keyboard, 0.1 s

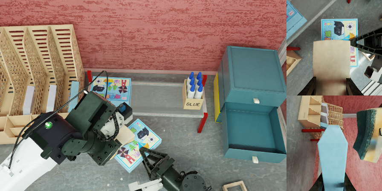R 18 749 324, -70 -1 71, 0 -100 -1, 26. L -74 666 314, 30 89 35, 70 4 -71, 47. Camera 925, 2 82 58, 100 -2 0

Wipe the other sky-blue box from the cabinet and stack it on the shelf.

R> d1 r1 x26 L> a1 f13 s2 l1 x41
